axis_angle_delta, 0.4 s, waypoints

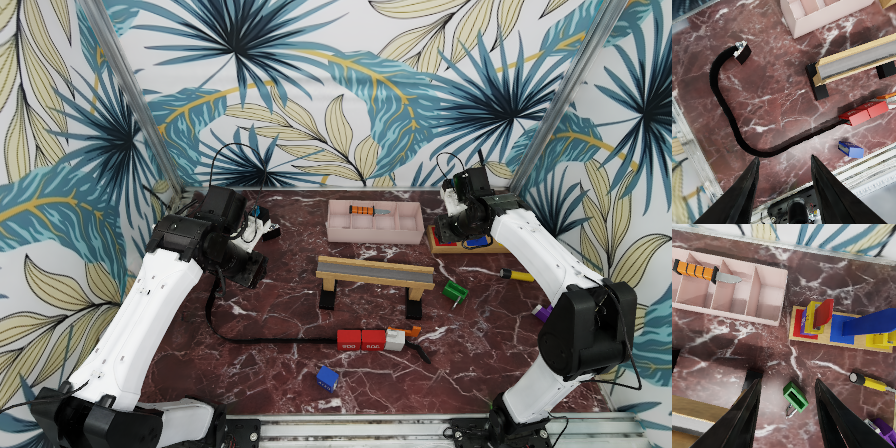R 421 -241 178, 48 2 -88, 15 -99 6, 52. L 268 221 246, 36 -16 -92, -43 -90 -1, 52. Camera -116 55 865, 63 -1 -77, -1 -100 1

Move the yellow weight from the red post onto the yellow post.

right position: 5.6 -3.9 1.1; rotation: 0.30 -0.76 -0.57 11.2; gripper: 5.2
left position: 0.0 0.0 0.0; gripper: 5.2
